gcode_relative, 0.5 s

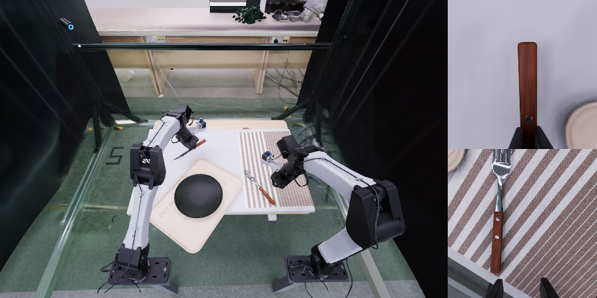R 300 -207 94, 18 13 -98, 63 -78 1, 33. L 527 165 57, 20 -23 -95, -71 -70 2, 13. Camera -129 33 825, 64 -2 -77, -1 -100 1

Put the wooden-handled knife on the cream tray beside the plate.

T1 G91 G1 X3.4 Y-6.6 Z0.4 A-0.6 B1.0 C-3.0 S33.5
T2 G91 G1 X0.3 Y-0.6 Z-0.1 A0.0 B0.0 C0.0 S0.0
